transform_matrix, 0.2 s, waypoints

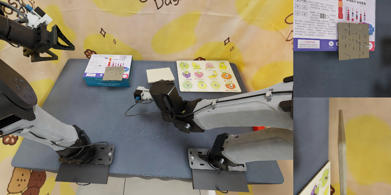R 271 -38 123, 94 10 -31, 30 8 95, 4. L 283 315 257, 41 -42 -81, 1 -88 47, 91. Camera -88 3 558, 54 4 -84, 5 -100 -1
right matrix: -0.122 0.303 0.945 0.271 0.992 0.075 0.104 -0.038 -0.040 0.950 -0.310 0.123; gripper: 0.004
left matrix: 0.910 0.005 0.415 0.283 0.198 -0.885 -0.422 0.315 0.364 0.466 -0.806 0.257; gripper: 0.091

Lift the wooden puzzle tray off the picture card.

right matrix: -0.124 0.394 0.910 0.272 0.992 0.061 0.109 -0.039 -0.012 0.917 -0.399 0.088; gripper: 0.000
left gripper: 0.092
